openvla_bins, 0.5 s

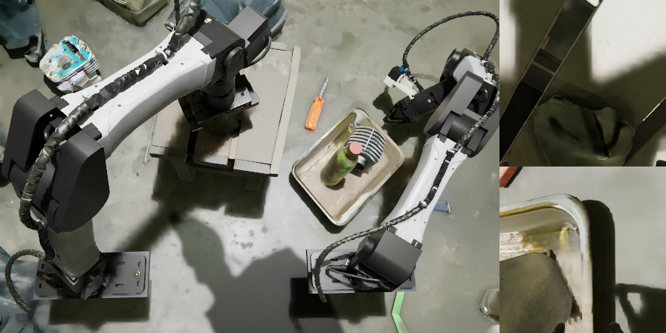R 383 -131 1045, -54 29 79, 70 -36 62, 29. L -57 -99 732, -4 24 97, 91 -40 14, 86. Camera 1036, 4 -28 -96

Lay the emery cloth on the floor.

128 128 128 128 128 128 77 128 132 139 128 128 128 236
